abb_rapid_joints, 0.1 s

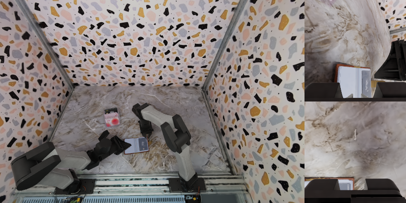R joints 37 119 91 -64 2 28, 264 -85 33, -1 -6 -100, 16 -98 5, 11. L joints -48 84 14 42 -6 -73, 210 30 32, 66 -58 -47, 10 -55 83, 15. Camera -123 -90 870, 64 -3 -77, -2 -100 2
T_ROB_R: MoveAbsJ [37.5,118.6,90.7,-64.4,2.2,27.9], vmax, fine, tool0;
T_ROB_R: g_MoveTo 11.2;
T_ROB_L: MoveAbsJ [-48.4,84.1,14.0,41.7,-6.2,-73.1], vmax, fine, tool0;
T_ROB_L: g_MoveTo 15.1;

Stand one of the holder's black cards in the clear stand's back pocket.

T_ROB_R: MoveAbsJ [37.5,119.2,89.2,-62.3,2.2,27.9], vmax, fine, tool0;
T_ROB_R: g_MoveTo 11.0;
T_ROB_L: MoveAbsJ [-48.7,84.3,15.6,41.7,-6.5,-73.3], vmax, fine, tool0;
T_ROB_L: g_MoveTo 16.0;
